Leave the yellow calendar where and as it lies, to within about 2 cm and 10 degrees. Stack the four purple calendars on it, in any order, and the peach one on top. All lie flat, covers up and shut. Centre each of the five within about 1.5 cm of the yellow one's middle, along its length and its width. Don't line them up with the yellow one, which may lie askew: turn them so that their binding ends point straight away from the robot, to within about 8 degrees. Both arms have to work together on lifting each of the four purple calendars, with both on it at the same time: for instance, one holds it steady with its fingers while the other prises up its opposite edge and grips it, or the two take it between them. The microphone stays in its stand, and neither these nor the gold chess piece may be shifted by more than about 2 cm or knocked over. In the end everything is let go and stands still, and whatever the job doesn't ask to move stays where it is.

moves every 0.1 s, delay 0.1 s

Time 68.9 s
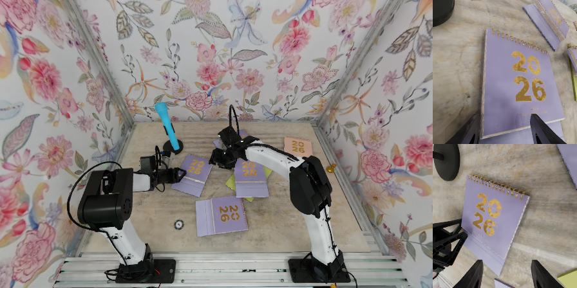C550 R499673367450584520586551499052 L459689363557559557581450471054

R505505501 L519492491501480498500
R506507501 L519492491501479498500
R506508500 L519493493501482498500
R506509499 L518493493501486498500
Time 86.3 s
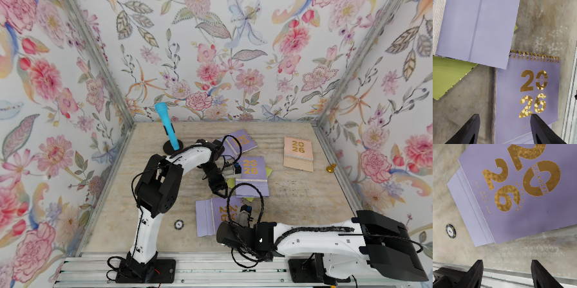C550 R509681294462586535581549468052 L509682333543583464515454413054

R508504510504508499500 L494497489492502498500
R511505509503506497500 L493498490492500500500
R512507508503505495500 L492498490491499500500
R513507507503504495500 L492499491491499501500
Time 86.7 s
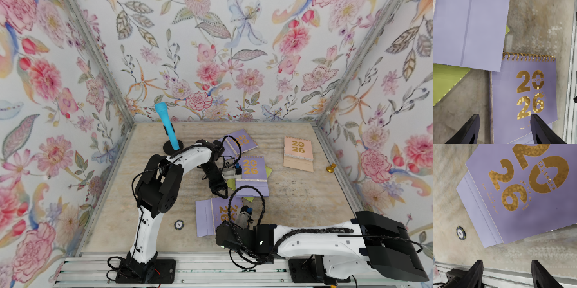C550 R507680295459583538577553464052 L510681333545581462510453412054

R513508507503504494500 L493499492492499501500
R513508505502503495500 L494500494494499501500
R510506504501502495500 L497501495496499501500
R508506502500501496500 L499500497
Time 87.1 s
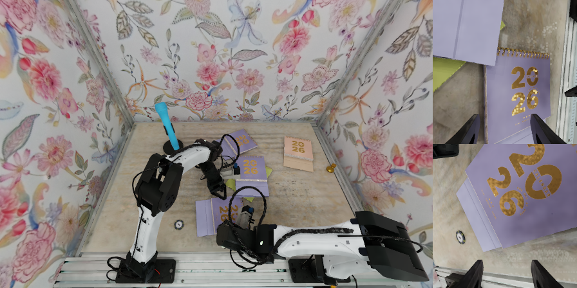C550 R509680296462583540577553463052 L508681331545579458511448415054

R505503502 L499501498
R502502501
hold
hold
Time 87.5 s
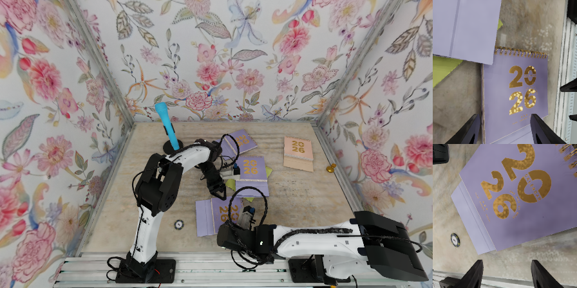C550 R510681296464584541578551463052 L508681331545578457511447416054

hold
hold
hold
hold
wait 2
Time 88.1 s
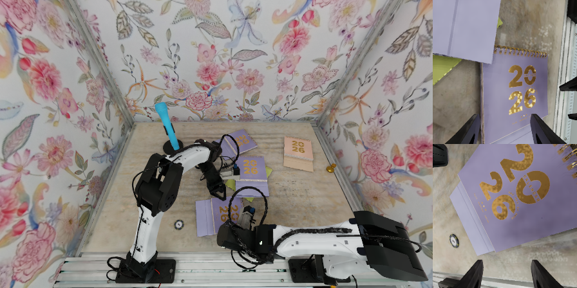C550 R510682296465584541578550463052 L508681330545578456511447416054

hold
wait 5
R499503500499499500500 L501506499
R499507501498497500500 L502512497500498501500
R498512501498497500500 L504516495
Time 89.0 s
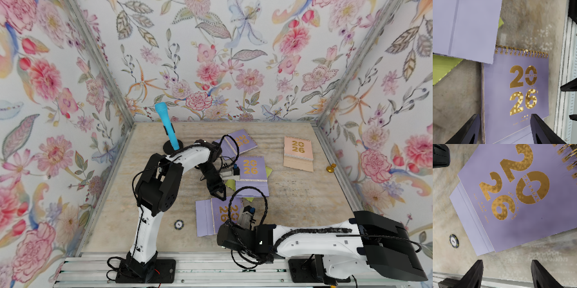C550 R510682296465584540578550463052 L507682330545578457512447416054

R498515501498496501500 L506516495
R499516499499496500500 L506514499
R499515499500497500500 L506513499
R498510499501499501500 L505510502
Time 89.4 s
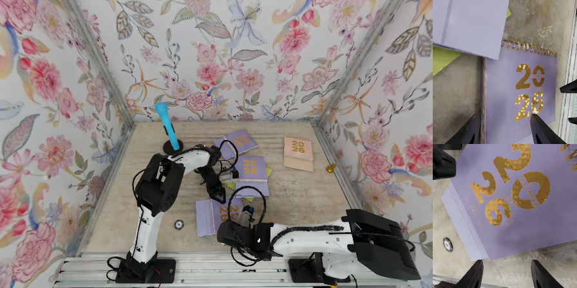C550 R510686297465585538579549463052 L507687329545579458515447417054

R499507500502500501500 L502507503501501499500
R500505500 L502505502
R501503500 L502502502
R502503501 L503501500
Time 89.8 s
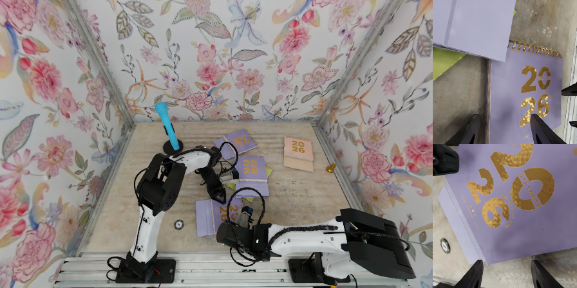C550 R510688297464585539578550463052 L508689329545579458515447417054

R503502501 L502501500
R503503501 L502501500
R502502500 L502501500
L502501500
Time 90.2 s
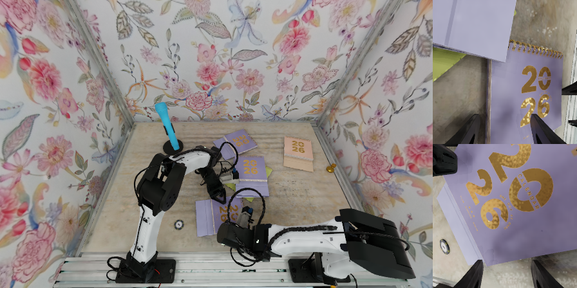C550 R510688298464585539578550463052 L508689329545579458515447417054

L502500501
hold
hold
hold
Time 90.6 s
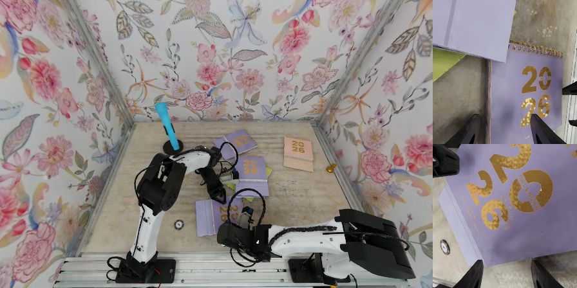C550 R510688298464584540578551464052 L508689330546578458514447416054

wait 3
R501502500 L501501497
R501504500500499499500 L502502494500501500500
R501503503501500499500 L501503486498501501500
R500501507502500500500 L501503477496501502500
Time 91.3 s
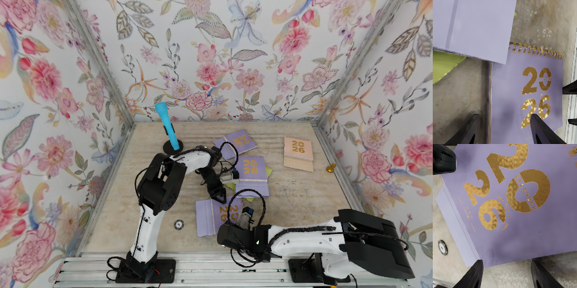C550 R510689298465584540578550464052 L508689330546578458513447416054

R500498512504502500500 L499502471492501503500
R501496516505502500500 L496502468490501505500
R498494515506503501500 L492500467489501506500
R495491517508503502500 L489498461487501507500
